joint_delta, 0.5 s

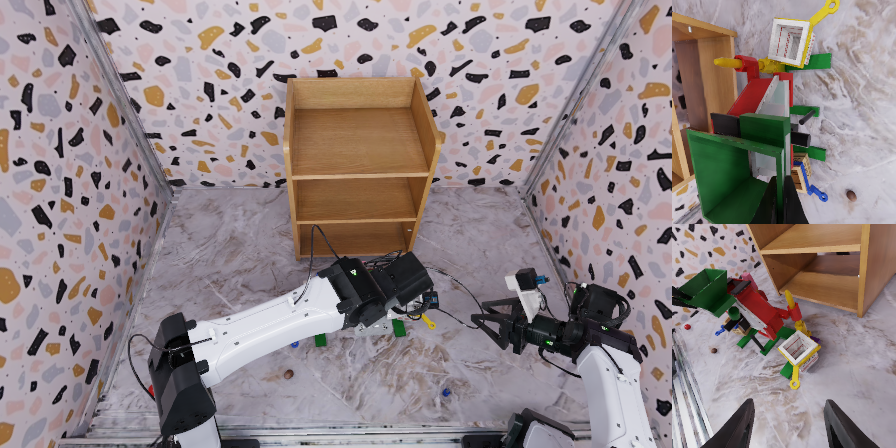R joints -24 53 37 -47 -66 -41, 221 -244 189, 55 73 -40, 65 -68 -34, 50. L joints -64 98 95 -64 -20 28, 228 -19 216, 49 -14 -86, -87 -9 -48, 3. Camera -127 69 883, 64 -3 -77, -2 -100 2

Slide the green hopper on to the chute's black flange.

R500500500500500500501 L508498495513502513497
